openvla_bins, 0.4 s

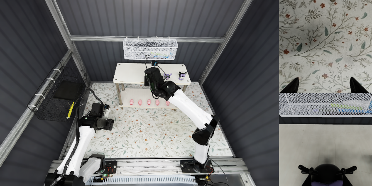R 76 -108 754, -3 -47 88, 100 0 4, 36. L -219 203 792, 7 27 96, 98 16 -12, 77. Camera 885, 1 -64 -77

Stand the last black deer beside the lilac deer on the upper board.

128 128 128 128 127 128 80 128 128 128 128 128 128 211
